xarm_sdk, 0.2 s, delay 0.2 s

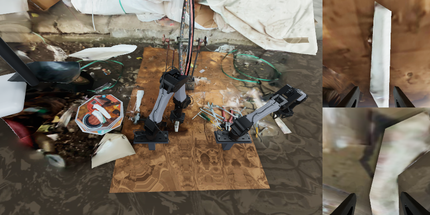R 235 -704 24, -1 2 -100, 9 -100 -2, 66. L 192 74 21, -2 2 -100, -25 -97 -1, 52. Camera -496 191 1057, 62 0 -78, 0 -100 0
right.set_servo_cartesian([235.4, -704.0, 23.7, -178.8, 0.4, 5.3])
right.set_gripper_position(612)
left.set_servo_cartesian([192.3, 74.1, 20.6, -179.3, 1.4, -14.4])
left.set_gripper_position(482)

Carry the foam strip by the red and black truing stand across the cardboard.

right.set_servo_cartesian([238.0, -712.9, 8.9, -180.3, -0.2, 4.8])
right.set_gripper_position(614)
left.set_servo_cartesian([196.5, 69.8, 11.1, -180.1, 0.0, -14.2])
left.set_gripper_position(477)
